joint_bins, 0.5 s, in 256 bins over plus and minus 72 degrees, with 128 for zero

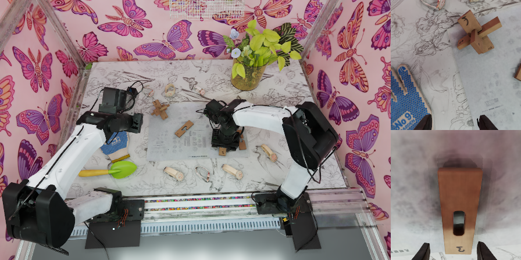R joints 41 103 64 -53 -3 52, 219 -101 28, -8 3 -100, -19 -98 -2, 45. L joints -14 67 49 -38 0 2, 297 231 140, 54 -14 -83, -27 -96 -1, 45. Camera -130 30 825, 48 -3 -88, -4 -100 1

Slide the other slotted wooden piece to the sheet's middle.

128 128 128 128 128 128 124 128 128 128 128 128 128 123
